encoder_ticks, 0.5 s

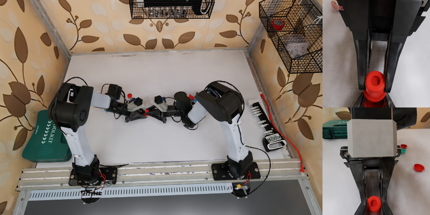R joints 38 125 44 66 -44 -11, 287 69 46, 11 98 -18, 99 -11 0, 17. L joints -13 110 48 -8 59 67, 288 90 15, -3 -87 -49, -100 3 1, 25. Camera -174 10 831, 52 -1 -85, -3 -100 -1
2480,3469,2552,2794,1543,1927,17,1896,3305,2589,1957,2716,2809,25

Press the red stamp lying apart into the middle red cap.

2486,3470,2559,2788,1548,1924,3,1896,3305,2589,1957,2716,2809,21
